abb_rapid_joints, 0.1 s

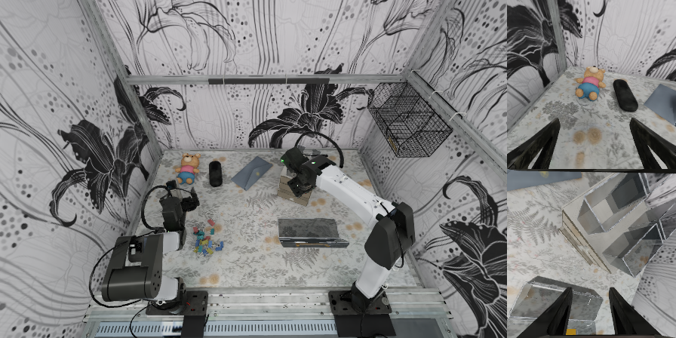R joints 33 103 95 -64 22 2, 368 -142 193, 44 -17 -88, 39 -85 36, 50. L joints 4 84 19 48 -4 -8, 380 348 140, 95 15 -26, 18 -98 8, 92. Camera -123 51 882, 64 0 -76, -1 -100 0
T_ROB_R: MoveAbsJ [32.5,103.3,94.5,-64.2,22.0,1.7], vmax, fine, tool0;
T_ROB_R: g_MoveTo 50.5;
T_ROB_L: MoveAbsJ [4.5,83.6,19.3,47.5,-4.4,-7.8], vmax, fine, tool0;
T_ROB_L: g_MoveTo 92.4;

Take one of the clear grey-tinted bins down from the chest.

T_ROB_R: MoveAbsJ [36.9,111.0,110.9,-68.2,39.5,40.8], vmax, fine, tool0;
T_ROB_R: g_MoveTo 60.3;
